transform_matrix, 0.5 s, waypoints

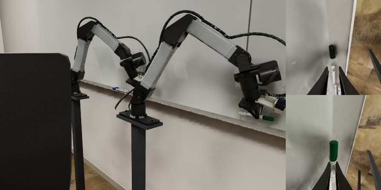R 279 -682 53, 52 -5 -86, -86 -1 -52, 13. L 275 6 50, 50 -5 -87, -87 1 -50, 26. Camera -624 -1083 330, 63 75 -22, 77 -64 0
right matrix: -0.014 -0.857 0.516 0.279 -0.999 -0.011 -0.047 -0.682 0.046 -0.516 -0.856 0.053; gripper: 0.013
left matrix: -0.037 -0.868 0.496 0.275 -0.999 0.015 -0.049 0.006 0.035 -0.497 -0.867 0.050; gripper: 0.026

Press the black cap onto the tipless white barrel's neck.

right matrix: -0.017 -0.854 0.520 0.282 -0.998 -0.014 -0.054 -0.684 0.053 -0.520 -0.853 0.055; gripper: 0.000
left matrix: -0.027 -0.855 0.519 0.280 -0.999 0.007 -0.040 0.008 0.030 -0.519 -0.854 0.051
